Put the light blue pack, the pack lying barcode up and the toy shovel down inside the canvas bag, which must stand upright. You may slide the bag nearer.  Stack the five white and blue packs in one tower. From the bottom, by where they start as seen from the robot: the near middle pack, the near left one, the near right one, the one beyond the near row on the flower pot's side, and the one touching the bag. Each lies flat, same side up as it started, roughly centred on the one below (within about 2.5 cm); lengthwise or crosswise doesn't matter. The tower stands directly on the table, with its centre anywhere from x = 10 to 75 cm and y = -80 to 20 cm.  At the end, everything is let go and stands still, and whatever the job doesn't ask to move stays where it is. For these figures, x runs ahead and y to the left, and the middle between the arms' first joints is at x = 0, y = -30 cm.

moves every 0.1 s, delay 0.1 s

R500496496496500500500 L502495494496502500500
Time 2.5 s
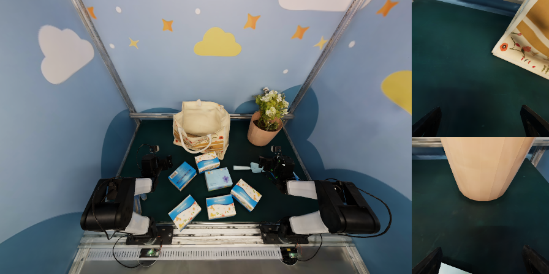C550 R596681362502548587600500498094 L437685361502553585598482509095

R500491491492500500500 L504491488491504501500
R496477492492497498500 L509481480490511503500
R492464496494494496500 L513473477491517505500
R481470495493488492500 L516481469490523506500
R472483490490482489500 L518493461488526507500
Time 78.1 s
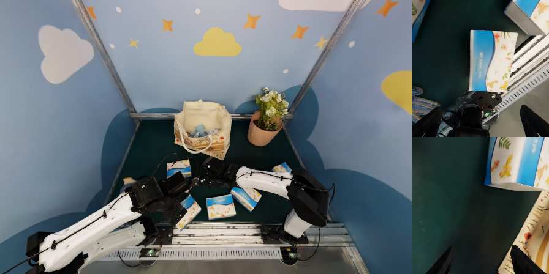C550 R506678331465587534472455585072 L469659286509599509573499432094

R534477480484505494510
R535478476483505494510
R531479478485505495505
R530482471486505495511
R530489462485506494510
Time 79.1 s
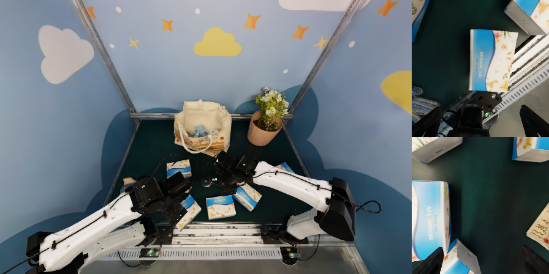C550 R521668311478597512479483596091 L469659286509599508573499432094

R514511455486505492500
R511509459488504493500
R511508465489504494500
R511507472491504494500
R511510478492503495500
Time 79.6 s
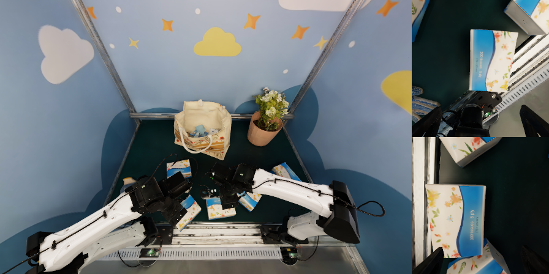C550 R521670300483599504482493598091 L469659286509599508573499432094

R510511481493502495500
R509513484494501495500
R508514485495500495500
R508516485495500495500
R508517486494500495500
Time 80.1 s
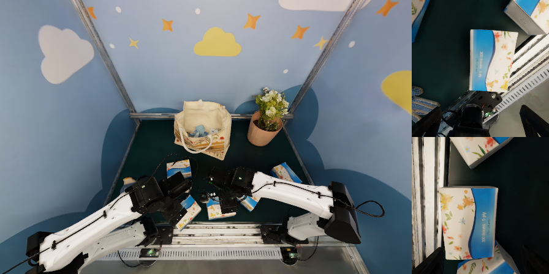C550 R521671297485599502483495598091 L469659286509599508573499432094

R507516487495500495500
R507514490495500496500
R507512491496500497500
R508511493496500497500
R508510493496500497500
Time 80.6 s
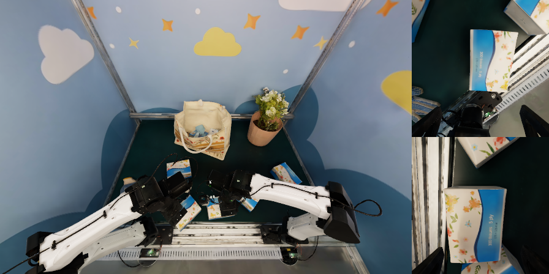C550 R521672295486599501483497599091 L469659286509599508573499432094

R508509493496500497500
R508509494496500497500
R507508495497500497500
R504505497
R503503498
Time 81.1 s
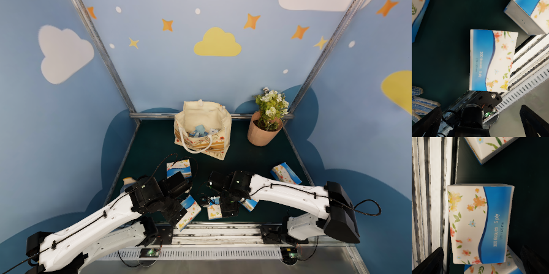C550 R522674294487599498483500599091 L469659286509599508573499432094

R502502499
hold
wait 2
R496507501500502501500
R492513501501505502500
R492518500501504502500
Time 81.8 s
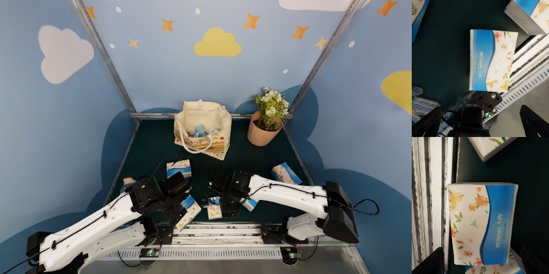C550 R523677293489599497485501599091 L469659286509599508573499432094

R491518501501502502500
R491516501502500503500
R491515502502500503500
R492509502502500503500
R492509502
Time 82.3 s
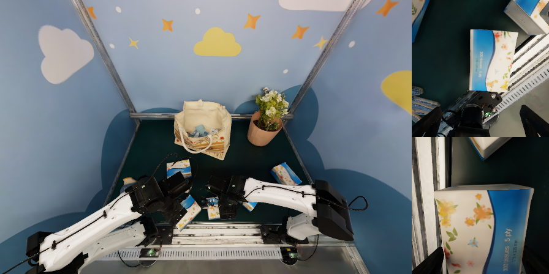C550 R522684293488599497487501599091 L469659286509599508573499432094

R494510501
R495510500
R495506500
R495505500501499501500
R496506500
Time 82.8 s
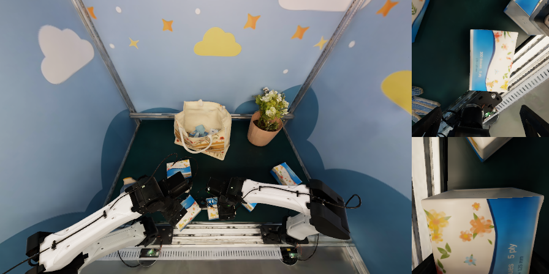C550 R521687293488599498487501599091 L469659286509599508573499432094

R498508500501499499500
R498509499
R498506499
R499504500
R498501500
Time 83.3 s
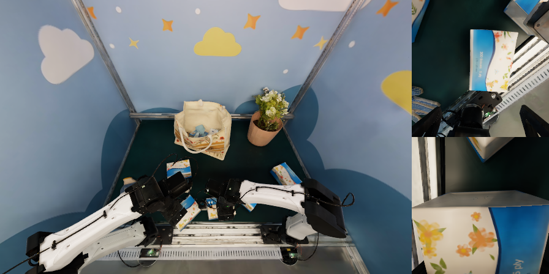C550 R520690293488599497487501599091 L469659286509599508573499432094

hold
hold
R499500500501499500491
R500500500501499500491
R500500500500500500482
R500500500500500500482
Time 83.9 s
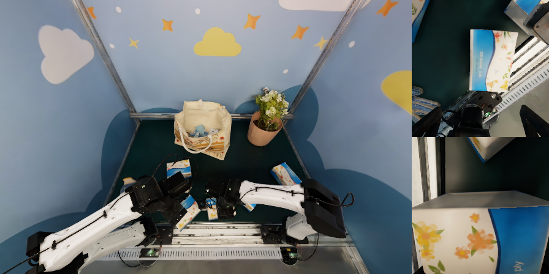C550 R520690293488599498486501599080 L469659286509599508573499432094

R500500500500500500482
R500500500500500500491
R504489499499500498491
R509478497498501496491
R508463494498503498490
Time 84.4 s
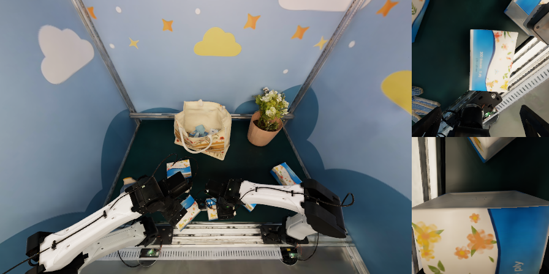C550 R521690292490599497486502599080 L469659286509599508573499432094

R505451493498506501490
R504444488498511506490
R506443483497515509490
R507457484496513508490
R508459488495515508490
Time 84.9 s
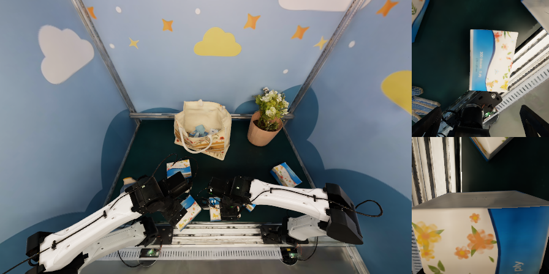C550 R525673287486599496498504600080 L469659286509599508573499432094

R508459492495518509490
R503457508498519510490
R497455523501519511490
R493462528502515510490
R490472534503513507490
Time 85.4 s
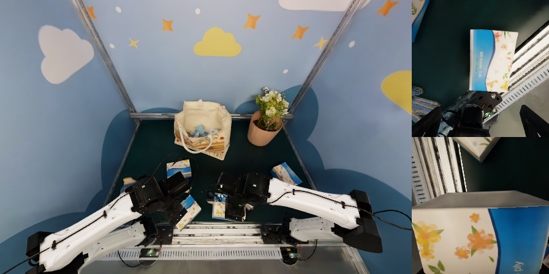C550 R526662292478597499518505598080 L469659286509599508573499432094

R489479537504511505490
R486482544505512504490
R488484538505510503490
R484488538506511503490
R480492540507513503490
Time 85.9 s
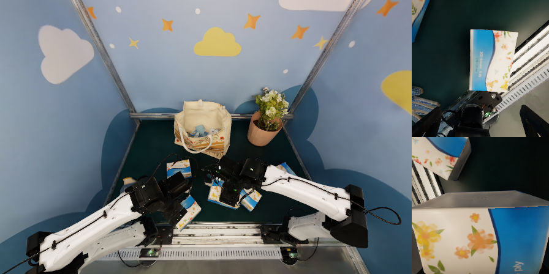C550 R522660303477597503529504596080 L469659286509599508573499432094

R476495545507515503490
R480494538507513504490
R477499534506515503490
R474505530504518502490
R472507529503518502490
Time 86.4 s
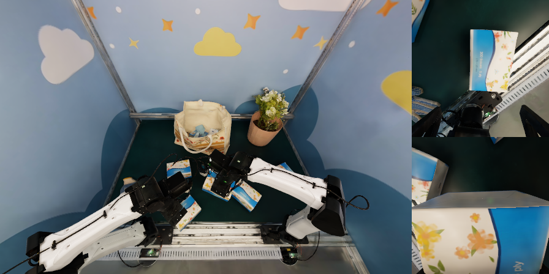C550 R515664313481598508543501590080 L469659286509599508573499432094

R475515528501520500490
R479517525499522499490
R481522525499522499490
R484527524499522499490
R489518520501517500490
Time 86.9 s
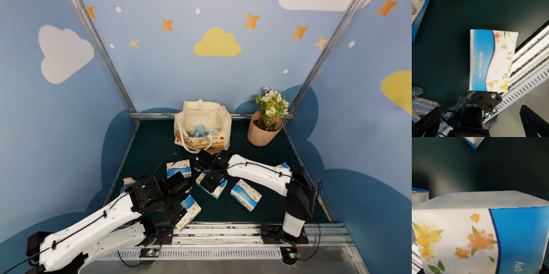C550 R509678319491599506563501578080 L469659286509599508573499432094

R490515517503511502490
R490512517505506504490
R492514515505503505490
R497520511503502502490
R500520509502502501490
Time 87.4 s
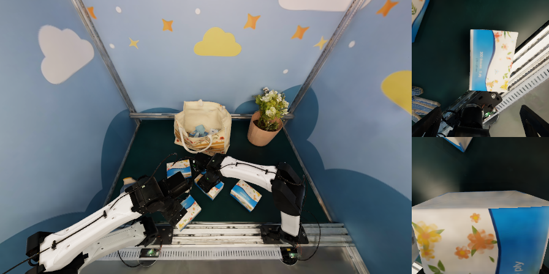C550 R507686320491599506568501573080 L469659286509599508573499432094

R500517509502502501490
R500508509503502501490
R500502509503502501490
R500501509502502501490
R500501509502502501490
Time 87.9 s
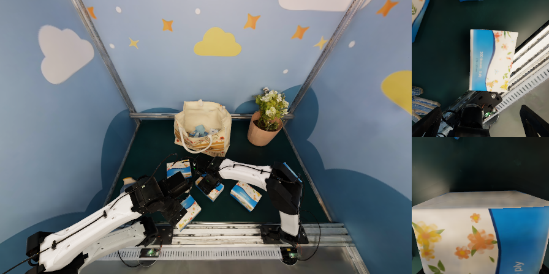C550 R507690320492600506568501573080 L469659286509599508573499432094

R500501509502502501515
R500500509502502501515
R500501509502502501511
R501501506
R506491501500501497500
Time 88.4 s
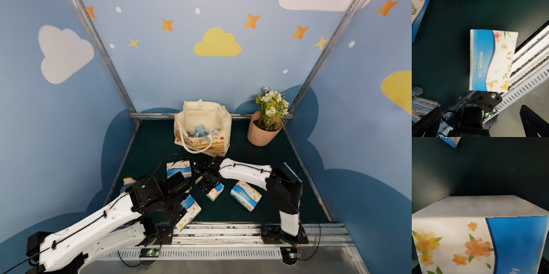C550 R507690322490599507569502572094 L469659286509599508573499432094

R510480497499500495500
R509465496499500496500
R507453497499500497500
R506444498501500500500
R506439498502499502500
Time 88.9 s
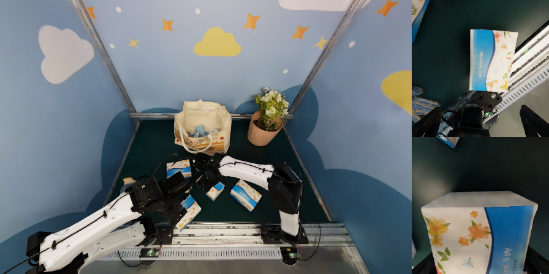C550 R507683322494600506569500572094 L469659286509599508573499432094

R507448496502499503500
R517457493504498506500 L509506502501501498500
R527466489506497508500 L518512503502502497500
R538475485506497507500 L522519503501504497500
R538479485507496508500 L523522502501504497500
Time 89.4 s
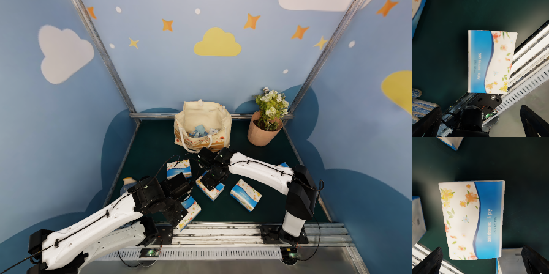C550 R518671319490599510570500571094 L472664286508599507571499429094

R533484487507496508500 L522521502501503497500
R533488487507496507500 L517517502502502497500
R533488487507495507500 L512515502501501497500
R534488486507495507500 L508514502501500498500
R525488489506496507500 L506510502
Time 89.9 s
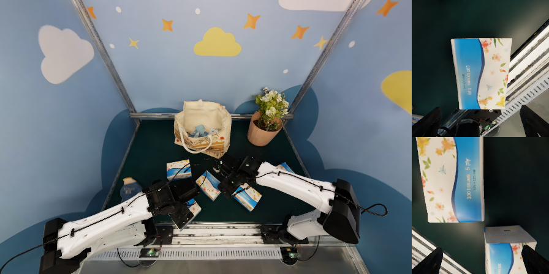C550 R535670313485598515569500572094 L475671286508599507568499427094

R525491489506496507500 L505506502
R528494487506495507500 L504502501
R535497483505495507500 L503502500
R525494486505495506500 L502502500
R520493488505495507500 L502501500
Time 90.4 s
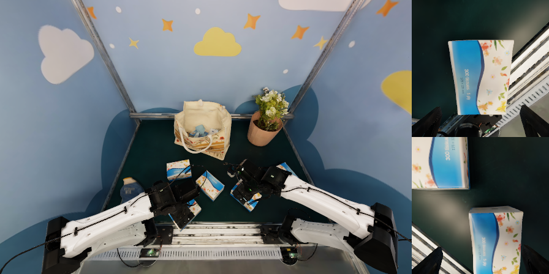C550 R548670308480595522569498572094 L475672286508599507568499427094

R518496488504494506500 L502500500
R520498488503495506500 L502500500
R516496488503494505500 L502500500
R512496489502494505500
R508501489501494503500
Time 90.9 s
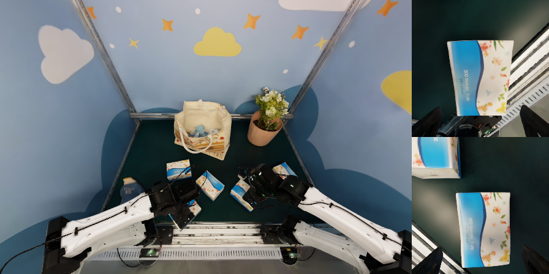C550 R556670306475593526569498572094 L476672286509599507568499427094

R505504491500495503500
R502505492500495503500
R500504494501496503500
R499502496502496504500
R498501497502496505500
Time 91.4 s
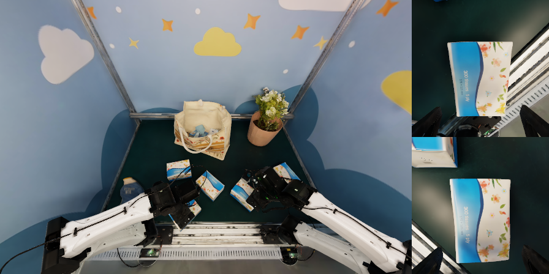C550 R559674304476594525569498573094 L476672286510599508568499427094

R497499498502497505500
R495497498502496504500
R493495498502496504500
R493495498502496504500
R494495498502496504500
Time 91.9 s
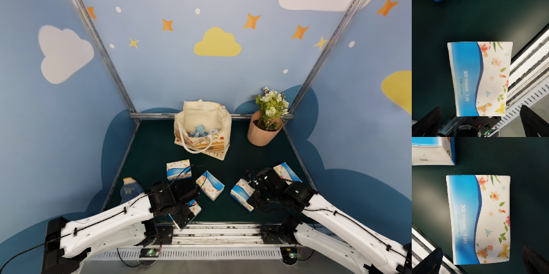C550 R560675305475593526569498572094 L476672286510599508568499427094

R495495498501496504500
R495496498501497503500
R496497498500497502500
R497498499
hold
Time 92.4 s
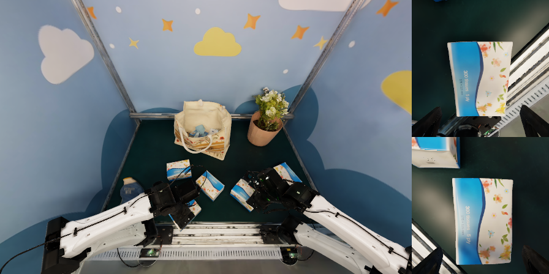C550 R559674304472592526567500574094 L476672286510599508568499427094

hold
hold
hold
L505508503501500500500
L510517507502500499500
L510523508
